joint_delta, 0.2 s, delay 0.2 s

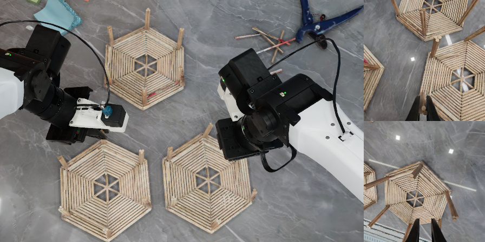R joints 32 87 65 -60 -7 18, 236 -137 111, 6 17 -98, 24 -96 -15, 17. L joints -20 102 66 -50 36 84, 274 102 80, -14 -57 -81, -96 26 -2, 10. Camera 0 2 875, 35 -6 -94, -2 -100 5

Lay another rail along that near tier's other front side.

R393583589506483589501 L500500500500500500497
